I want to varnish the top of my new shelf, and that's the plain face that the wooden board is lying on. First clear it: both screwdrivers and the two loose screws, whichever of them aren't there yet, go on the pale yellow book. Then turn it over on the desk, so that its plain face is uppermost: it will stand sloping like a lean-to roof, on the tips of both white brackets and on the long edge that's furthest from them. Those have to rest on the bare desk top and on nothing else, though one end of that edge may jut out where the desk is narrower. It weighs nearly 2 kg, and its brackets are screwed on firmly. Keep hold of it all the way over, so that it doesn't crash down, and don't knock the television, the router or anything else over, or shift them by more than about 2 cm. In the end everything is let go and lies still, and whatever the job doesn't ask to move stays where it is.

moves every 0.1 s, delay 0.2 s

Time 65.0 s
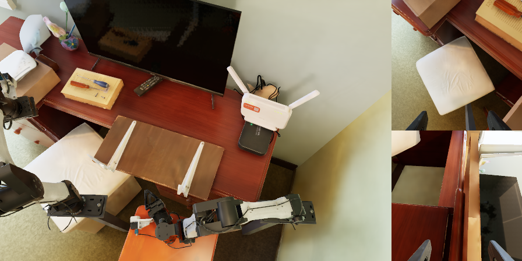C562 R456744308449504586492400500062 L357682361477589541593508535065

R509474511502513507500 L504503493497500498500
R509477510501512506500 L503501496
R509483508500510504500 L501500498
R507488506500507503500
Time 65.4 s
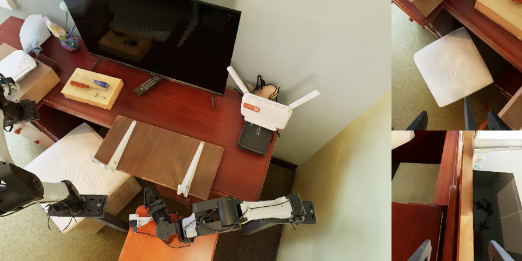C562 R457741310452501588494400498062 L359684358480591535594507535065

R504490504500505502500
R501490502500503502500
R499491500 L500498501
R498492499 L500498501
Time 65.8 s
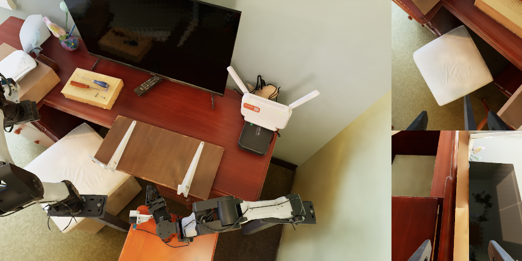C562 R459740311458500591495400498062 L359684357480592535594507535065

R497494499 L500498501
R498496499
R498499499
hold
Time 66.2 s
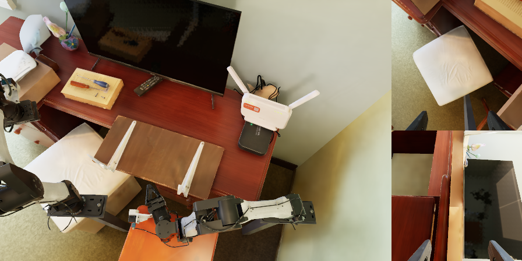C562 R459737312460499592497400498062 L359684357480592535594507535065

R499502499
R499502499
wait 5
R498502506
R497503512
R497505522
R499506529
R502506529
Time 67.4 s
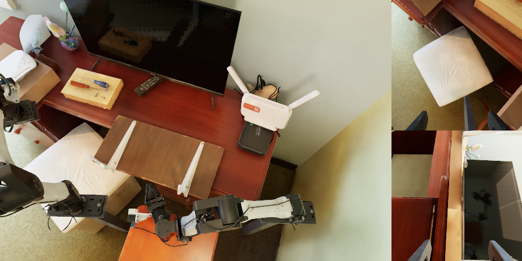C562 R458737313460499592497400498062 L359684357480591535594507535065

R505507525
R506507517
R506506512
R504503506
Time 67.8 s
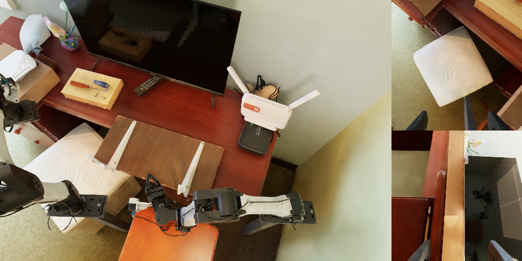C562 R458738323461500592496400498062 L359684357480591535594507535065

R503501503
R503501502
R503501501
R504501501499500502460
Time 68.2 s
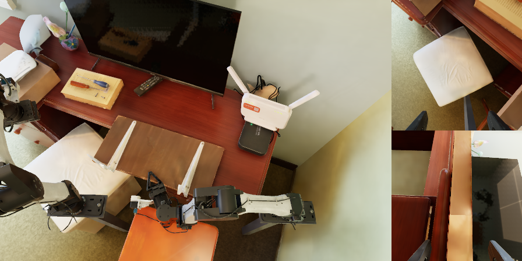C562 R459738325460500592496400498062 L359684357480591535594507535065

R504501501499500502460
R503500502500500502460
R501498502500500502477
R501499501500500500480
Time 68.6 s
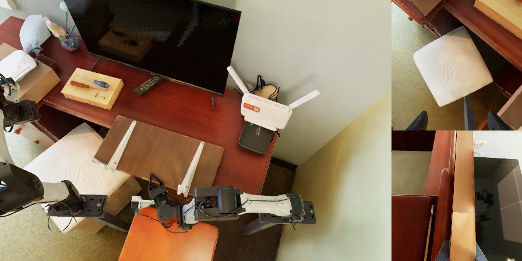C562 R459739325459500591497400499021 L359684357480591535594507535065

R501499501501500499481
R501499501501500499481
R501499501
hold
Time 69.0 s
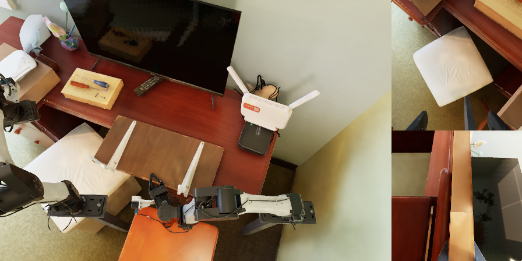C562 R460739325459500591498400499020 L359684357480591535594507535065

hold
hold
R500490501497501500490
R500482501493501502490
R500474502489500503490
